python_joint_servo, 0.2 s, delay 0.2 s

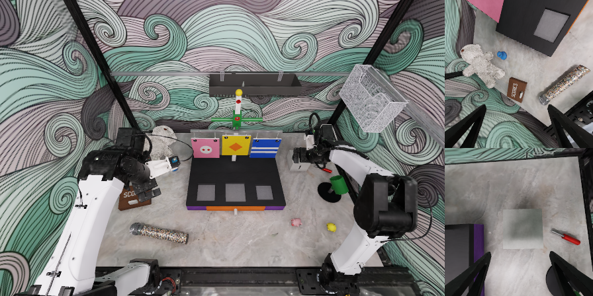R joints -3 107 80 -34 -1 0, 461 -323 113, 50 -1 -87, -5 -100 -2, 95. L joints -2 72 84 -77 -2 64, 266 297 258, 41 2 -91, -83 -39 -38, 96. Camera -55 59 792, 65 0 -76, 0 -100 0
right.servo_j([-0.061, 1.863, 1.401, -0.595, -0.017, 0.007])
right.gripper.move(0.095)
left.servo_j([-0.042, 1.263, 1.459, -1.348, -0.034, 1.126])
left.gripper.move(0.096)

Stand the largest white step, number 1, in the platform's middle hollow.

right.servo_j([-0.071, 1.902, 1.425, -0.574, -0.011, -0.016])
right.gripper.move(0.096)
left.gripper.move(0.097)
